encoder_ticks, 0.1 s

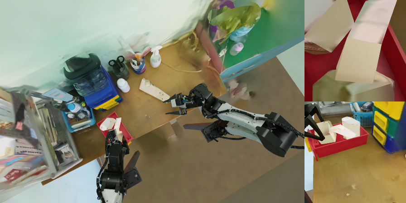R joints 22 71 17 31 -48 -16, 232 -83 130, 30 92 -26, 95 -31 -2, 54. L joints -33 50 19 -23 -11 -14, 214 210 51, 59 -16 -79, -27 -96 -1, 55. Camera 189 23 928, 13 -7 -99, -48 -88 0
2295,2857,2244,2406,1499,1863,54,1669,2619,2267,1789,1922,1890,55

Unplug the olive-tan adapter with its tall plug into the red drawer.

2295,2857,2244,2406,1499,1863,54,1677,2608,2247,1876,1917,1918,15
